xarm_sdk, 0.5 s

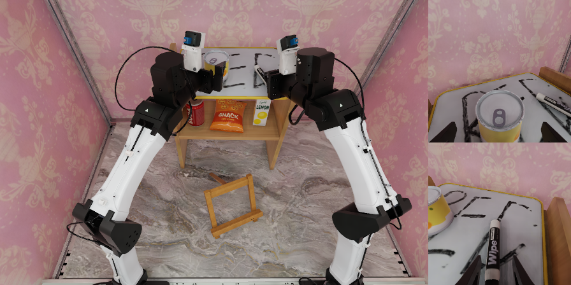R 467 -103 475, 91 28 -30, 29 -96 1, 36. L 474 78 513, 90 -43 -1, -43 -90 0, 91. Camera -113 62 882, 63 0 -77, 0 -100 0
right.set_servo_cartesian([467.2, -102.5, 474.6, 178.1, -72.5, 18.9])
right.set_gripper_position(330)
left.set_servo_cartesian([473.7, 77.8, 513.4, 159.7, -89.3, -5.4])
left.set_gripper_position(841)

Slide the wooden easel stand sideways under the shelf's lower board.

right.set_servo_cartesian([423.5, -115.5, 490.0, 177.8, -71.7, 19.2])
left.set_servo_cartesian([411.8, 105.0, 510.0, 172.5, -86.5, -19.3])
left.set_gripper_position(813)
